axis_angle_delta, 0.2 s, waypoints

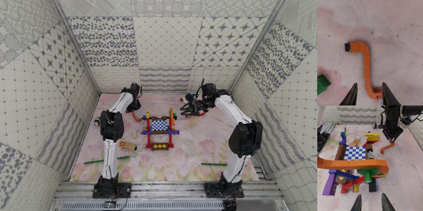R 372 -91 233, -1 87 -49, 100 2 1, 30. L 505 241 74, 24 11 -96, 42 -91 1, 38. Camera -118 57 881, 64 -1 -77, 0 -100 0

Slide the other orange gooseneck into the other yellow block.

right position: 0.0 0.0 0.0; gripper: 3.1
left position: 0.7 0.8 -1.3; rotation: 0.02 0.27 0.96 1.7; gripper: 3.9
